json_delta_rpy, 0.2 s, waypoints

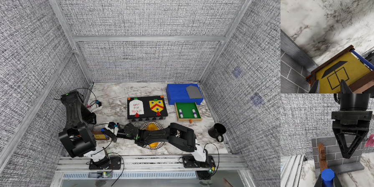R 143 298 198, 16 99 -2, 99 -16 -1, 15. L 209 384 183, -8 -19 -98, -53 -82 21, 31. Camera -133 81 889, 63 -1 -77, -1 -100 0

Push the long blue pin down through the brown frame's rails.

{"right": {"position": {"x": 0.9, "y": 1.0, "z": -9.6}, "rotation": {"roll": 0.4, "pitch": -0.1, "yaw": 0.0}, "grip": 0.00}, "left": {"position": {"x": -0.3, "y": -0.4, "z": 0.2}, "rotation": {"roll": 0.0, "pitch": -0.2, "yaw": -0.5}, "grip": 0.32}}
